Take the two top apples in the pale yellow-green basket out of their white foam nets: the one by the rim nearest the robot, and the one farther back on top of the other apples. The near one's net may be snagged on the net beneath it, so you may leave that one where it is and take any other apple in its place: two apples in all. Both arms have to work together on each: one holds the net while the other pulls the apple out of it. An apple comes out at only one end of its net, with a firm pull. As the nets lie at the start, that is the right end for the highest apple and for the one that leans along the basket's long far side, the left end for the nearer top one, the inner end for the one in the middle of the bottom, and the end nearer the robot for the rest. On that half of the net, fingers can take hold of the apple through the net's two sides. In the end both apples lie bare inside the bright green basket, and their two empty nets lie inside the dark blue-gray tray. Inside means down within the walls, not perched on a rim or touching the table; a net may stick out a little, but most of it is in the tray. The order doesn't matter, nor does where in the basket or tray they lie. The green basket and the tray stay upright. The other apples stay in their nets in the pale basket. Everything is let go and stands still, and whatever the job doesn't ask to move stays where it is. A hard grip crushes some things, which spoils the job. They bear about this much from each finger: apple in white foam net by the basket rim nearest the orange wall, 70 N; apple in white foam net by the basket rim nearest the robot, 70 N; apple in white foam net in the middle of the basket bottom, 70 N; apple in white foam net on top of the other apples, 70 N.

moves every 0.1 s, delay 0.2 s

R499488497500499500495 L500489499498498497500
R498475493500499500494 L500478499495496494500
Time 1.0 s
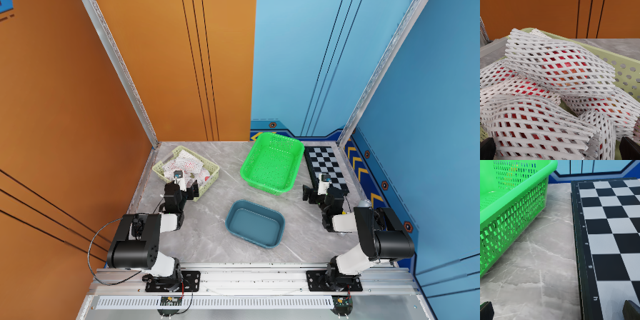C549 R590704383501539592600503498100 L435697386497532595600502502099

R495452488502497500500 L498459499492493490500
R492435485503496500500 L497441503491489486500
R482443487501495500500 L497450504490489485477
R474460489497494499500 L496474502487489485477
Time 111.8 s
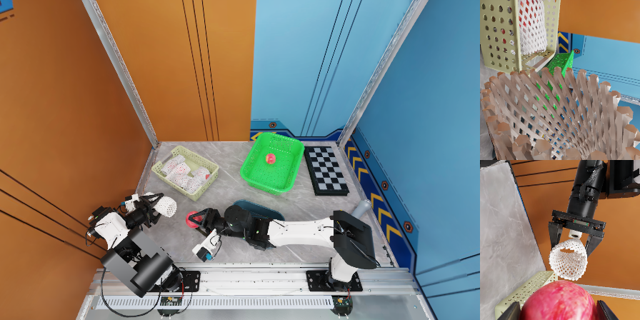C549 R459667322405521523482403513059 L425675349556526579506404527060

R508487494 L493498502
R508487495 L493498502
R509487495 L492498502499499500490
R510488495 L492498502
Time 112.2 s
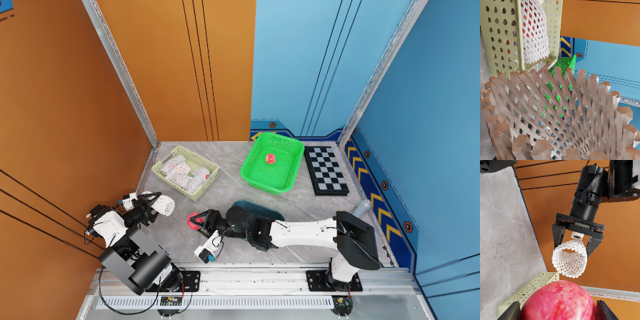C549 R460667321405521522481403513059 L423675351555527579508404527060

R509488495 L494497501
R507488496 L497496499
R506489496 L498496499
R505489496 L499496499
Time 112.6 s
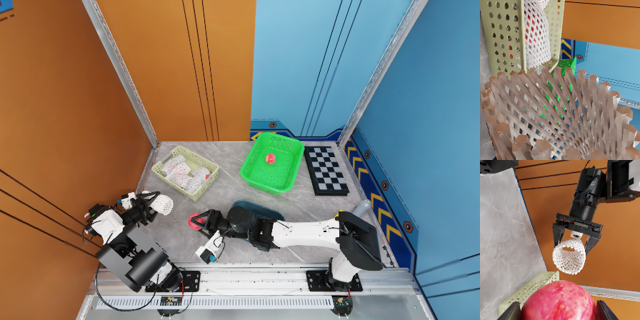C549 R461667320405521522481403513059 L421676352554528579508404528060

R505489496 L499496498
R505489496 L499496498
R505489496 L499496498
R505489496 L500497498
R505490497 L500497498
R504492498 L500497498
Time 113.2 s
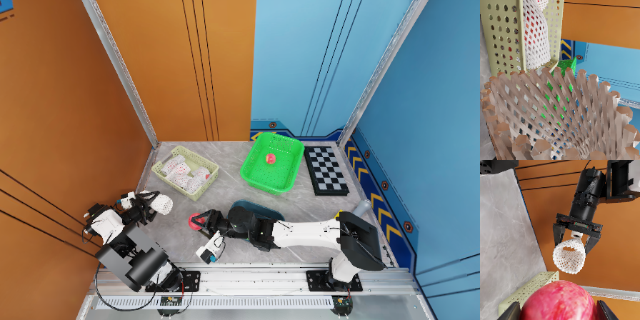C549 R461666320405521521482403513059 L420676352554528580509404528060

R504493499 L501497498
R504493498 L501497498
R504493499 L501498498
R504493499 L501498498
R503492498 L501498498
R503492498 L501498498
R503492499 L501498498
R503492499 L501498498
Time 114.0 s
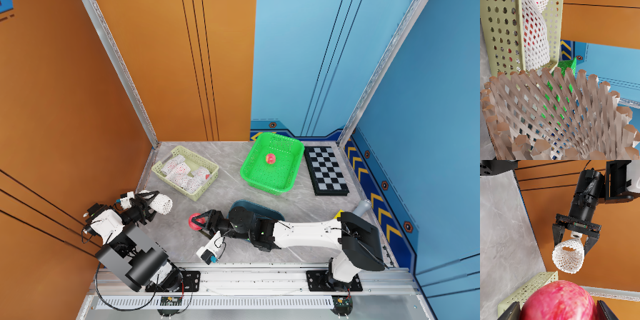C549 R462666320405521521482403513059 L420676352554528580509404527060

R503492499 L501498499
R503492498
R503492499
R503492499
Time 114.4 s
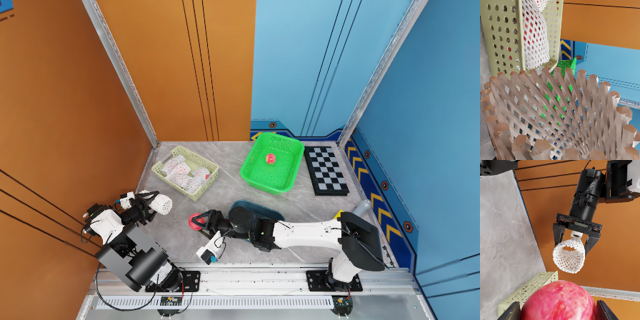C549 R462666320405521521482403513059 L420675351554528580508404528060

R503494499
R503495499
R502495499
R502494499
R502494499
R502494499
R508495506497503502490
R514497514494505502490
R522499525490510502490
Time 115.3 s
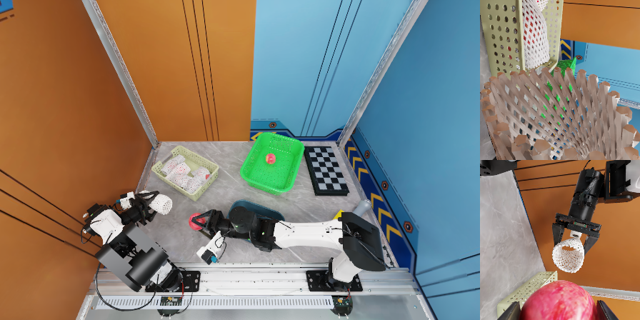C549 R462666320404520521482402513059 L420675351554528580508404528060

R527502534486513502490
R525504532486512502490
R525506533484513502490 L510500499498500502490
R526507533483514502490 L519501498496501504490
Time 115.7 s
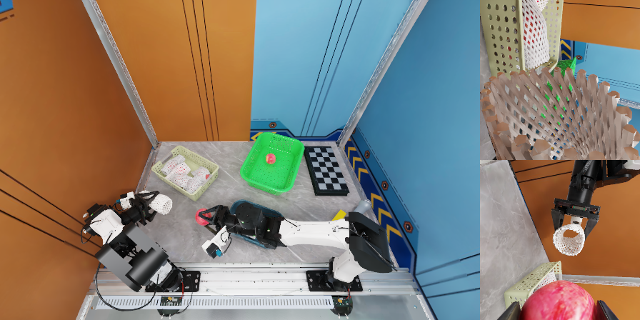C549 R468666325406521527485403521059 L420675351554528580508404528060

R524507529485512501490 L522502498496501504490
R524507529485512502490 L530507497494501503490
R524507528485512502490 L534512498491500503490
R525508529484512502490 L541513497490500504490
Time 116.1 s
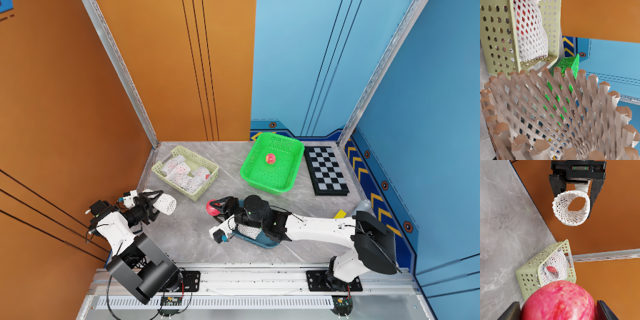C549 R475667335410524536489407535059 L426673351553532578514405529060

R519507521487509501490 L525509500492499503490
R518506520487509501490 L521510502491497503490
R519507520487509501490 L523513503490496504490
R523508525485510501490 L536514501489498505490
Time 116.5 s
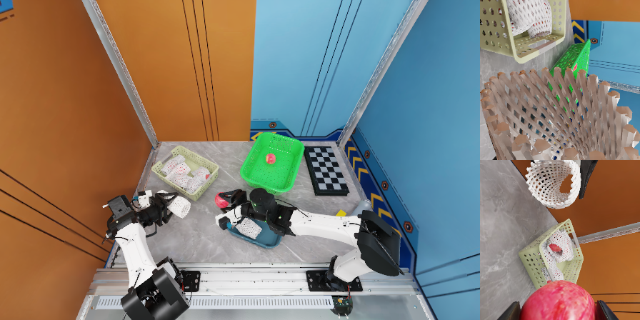C549 R482668343414527543495411546059 L439673348555539574521408533060

R520506521488509502490 L524509501493496505490
R520506521488509502490 L519509505493494505490
R519506520487509502490 L520512506491493506490
R523508524486510502490 L533513504490496507490
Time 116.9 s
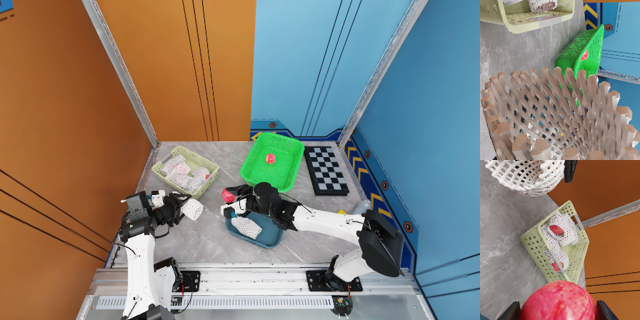C549 R488670351418531548500416555059 L452674346556547569528412538060

R519506520488509501490 L520511506493494505490
R518503520488509502490 L517507509495491506490
R518501521487509503490 L519505511496490507490
R520499526487510503490 L533503508496494508490
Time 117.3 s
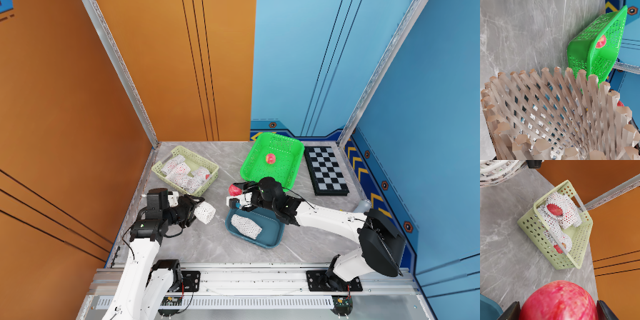C549 R494673357422536552505422562059 L463677344557557560535418545060

R516495523490509503490 L521497512499493506490
R516497523489509503490 L519496516499490506490
R517501524488509503490 L523496516499490506490
R521503529486510503490 L536496511498494507490
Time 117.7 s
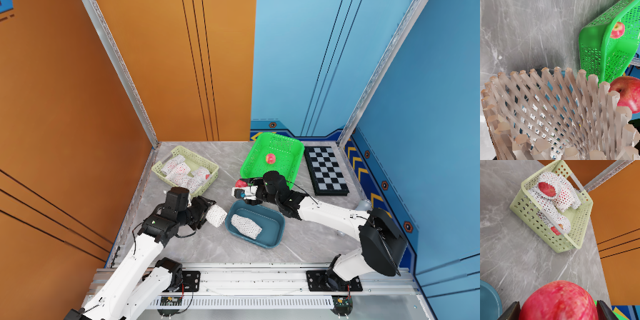C549 R501674364428541555513429570059 L474680342552566554542425552060

R517504525488508502490 L526495512500494504490
R516507524487508502490 L524496513500492505490
R517512524486508501490 L528498511498493505490
R520513529484510501490 L540498507497496506490
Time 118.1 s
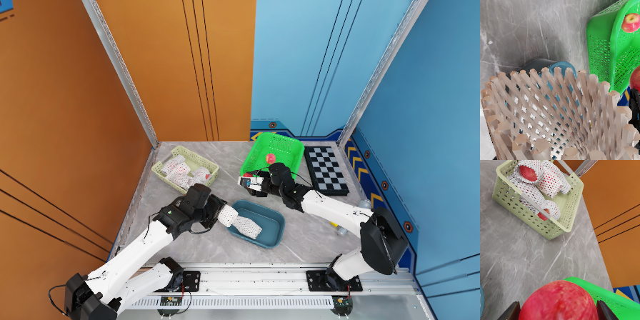C549 R508673372432544559522436573059 L484680342547573550548432555060

R517511525487508501490 L528500506497496505490
R517510524487508501490 L526503505497495506490
R518511524486508502490 L528504504496495507490
R521511529484510502490 L539504503495497508490
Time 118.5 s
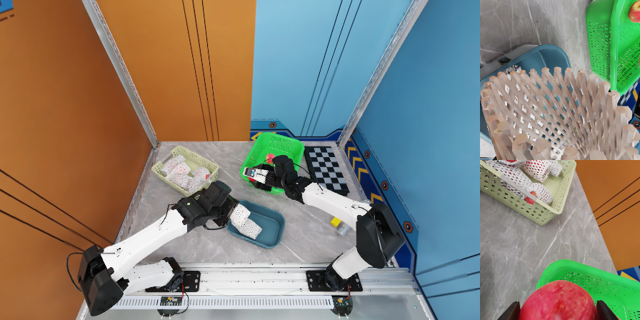C549 R514674379437550560529444577059 L496680342543578546552437558060

R518510523487509501490 L528505502496497506490
R518512522486509501490 L526506502496496507490
R519513523485509501490 L528507500495497508490
R522513529483510502490 L538507501494498509490
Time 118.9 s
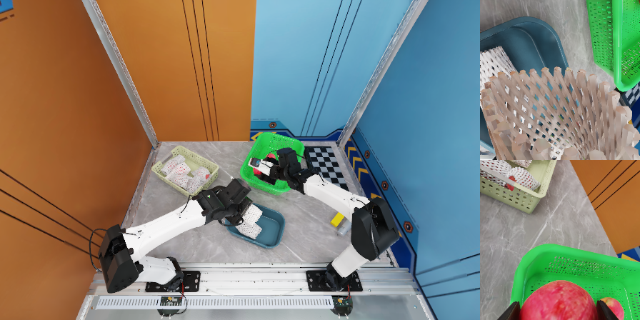C549 R520675387442555561537451579059 L507680342539583541556444561060

R519513523486508502490 L528509499496498507490
R521515522485509502490 L521518499496497508490
R521518523483510502490 L518525500495498509490
R520516526483510502490 L522526502495498509490
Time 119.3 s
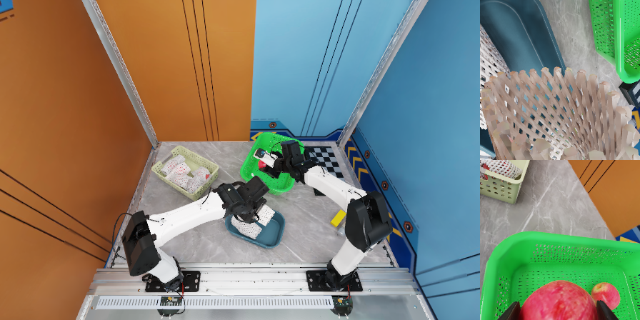C549 R526676395447559560544459580059 L518680341535586536560450563060

R522523528481512502490 L516537502496499508490
R522531525479513502490 L507544501497499507490
R515531517481511502490 L502539501498499504490
R511540512482511502490 L502544502498499504490
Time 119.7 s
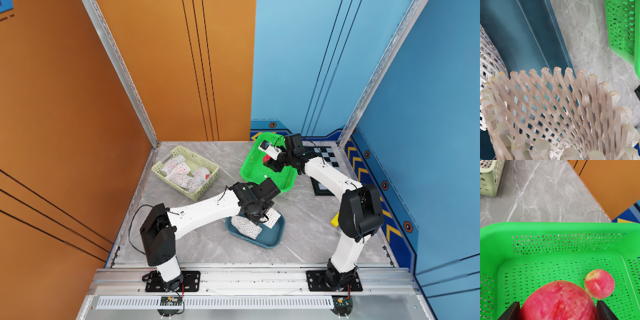C549 R533678404452566558554470579059 L524687341528591530563458565060

R507546510482511502490 L503548503498499503490
R505543511485510501490 L504545503498500503490
R504546511486511501490 L503544503498500503490
R504545508487511501490 L503538504
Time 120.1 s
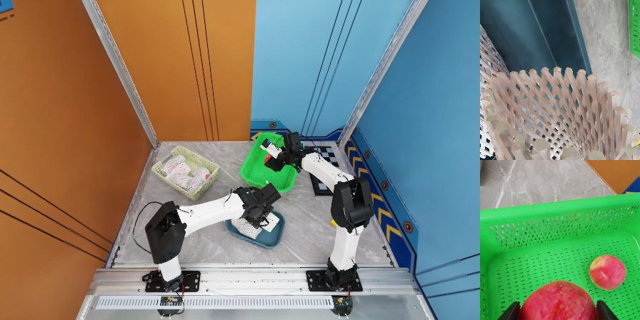C549 R535687409456573552561482577059 L524697341525593528565462566060

R503541508489511501490 L502535504
R502532508492509500490 L500529503
R501528508493508500490 L499525503500500502490
R501524509495507500490 L499521503
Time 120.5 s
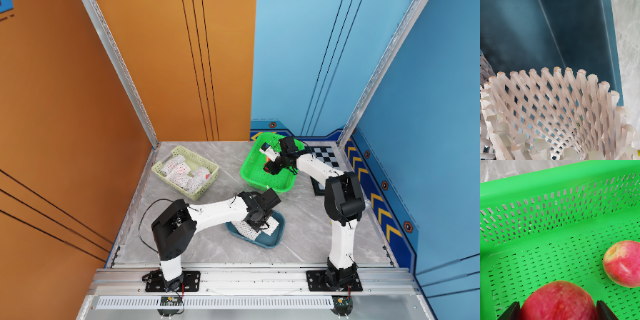C549 R536699410460579547567491573059 L525706341524593526565464567060

R500522509495506501490 L497522503499500503490
R499521508496505501490 L496522502499500504490
R499520507496505500490 L495522501499500504490
R499516506497504500490 L494521500499500504490
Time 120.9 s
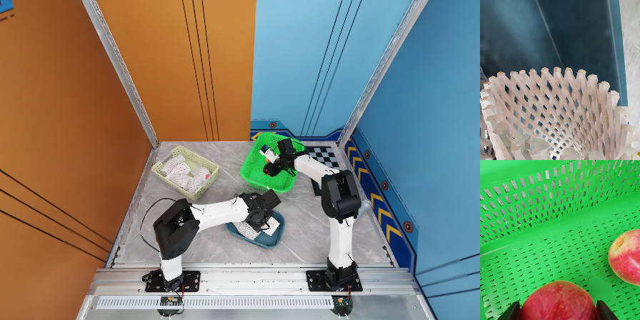C549 R536704411462581545571494570059 L526707342526593527565463566060

R499516506497504500490 L493520500499500504490
R498516506497504500490 L493520500499500505490
R498518506496504500490 L493519500499500505490
R498517505497503500490 L493519499499500505490
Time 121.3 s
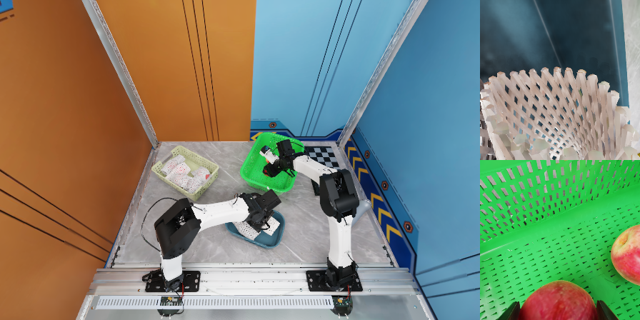C549 R536707411463581545573496569059 L527708342526593527565463566060

R498515504497503500490 L493519499499500505490
R499512504498502500490 L493519499499500505490
R499511503 L493518499499500505490
R499511503 L493518499499500505490
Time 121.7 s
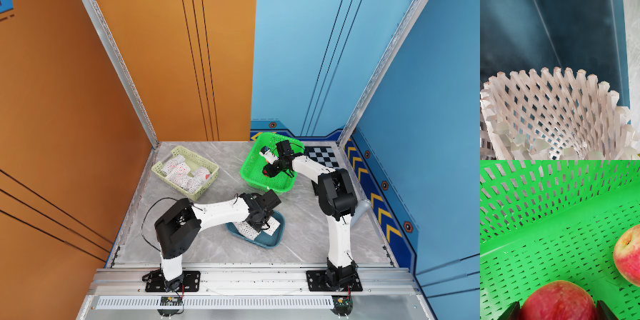C549 R536709412463582544574497567059 L527708342526593527565463566060

R499512503498502499490 L493518500499500505490
R499512502497502499490 L493518500499500505490
R499512502497502499490 L493518499499500505490
R500512502497501499490 L493518499499500505490
R500512502497501499490 L493518499499500505490
R500512502497501499490 L493518500499500505490
R500512502497501499490 L493518500499500505490
R500512502497501499490 L492517499499500505490
R501512500497501499490 L492514499499500504490
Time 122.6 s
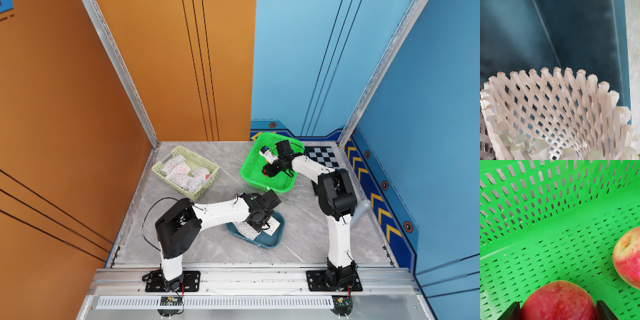C549 R536708412463582545574496567059 L527709342526593527565463567060

R501509499 L492513499499500504490
R501508499 L492513499499500504490
R501508499 L492513499499500504490
R501508499 L492513499499500504490
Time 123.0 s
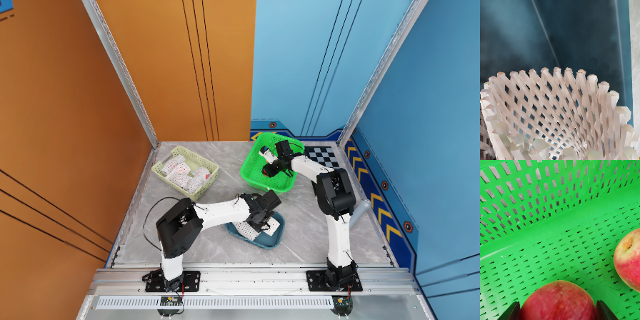C549 R535709413463582544574497567059 L527709342525593526565463567060

R501508499 L492513499499500504490
R501508499 L492512499499500504490
R501508499 L494510499499500503490
R501506499 L497505500
R501506499 L498501500
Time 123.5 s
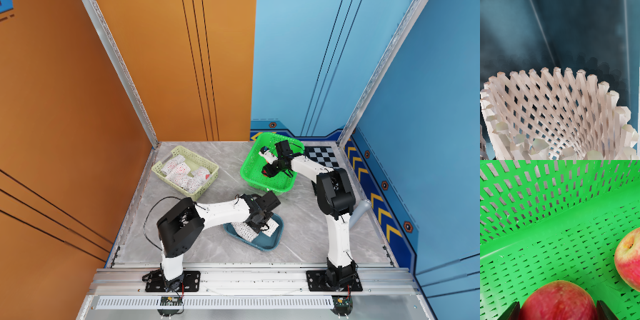C549 R535710413464582544574497567059 L526711342524594526566465567060

R501506499 L498501500
R501506498
R501506498
R501506498
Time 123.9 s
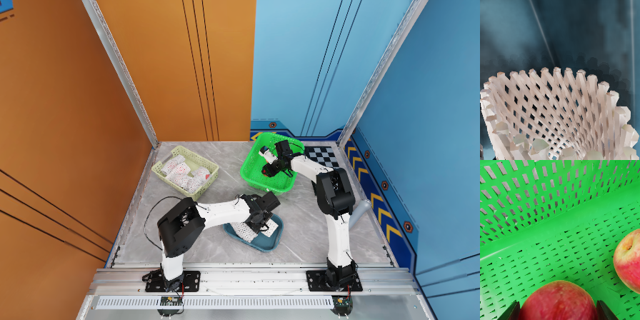C549 R535710413464582544574497567059 L525712342523594525566466567060

R501506497
R501506498
R501506498
R501506497
R501506497498501499521 L499500500501499501514
R501506497498501499521 L499500500501499501513
R501506497498501499519 L499500500501499501512
R501506497 L501500502501500500506
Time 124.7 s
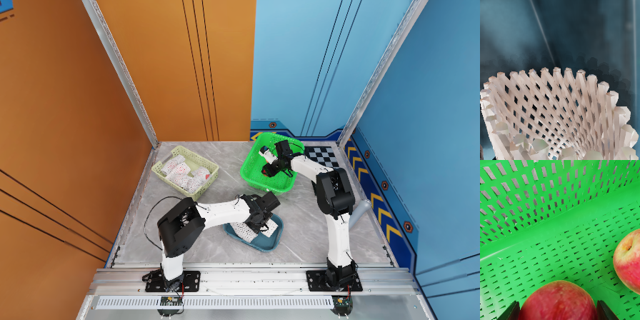C549 R535710413464582544574497567059 L525713342523594525566466567060

R501506497 L501501502501500500506
R502506497 L501501502501500500506
R504488495500500500500 L500486500502500499509
R506470493501500501500 L500472499503500497509
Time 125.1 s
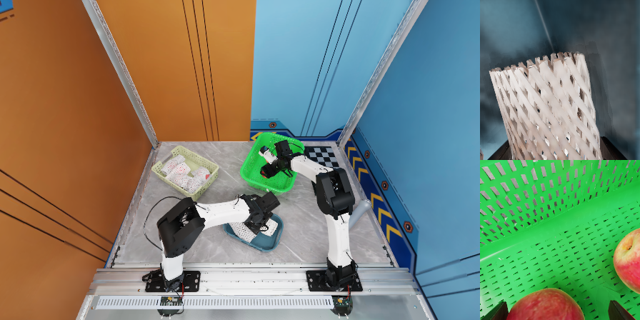C549 R535710413464582544575497566078 L525712341523594525566467567066

R508453491502500501500 L498461498504500497513
R510434490504500501500 L498453498505500496511
R510419491506500502500 L498444497505500496507
R510415491505499502500 L498435495505500496500
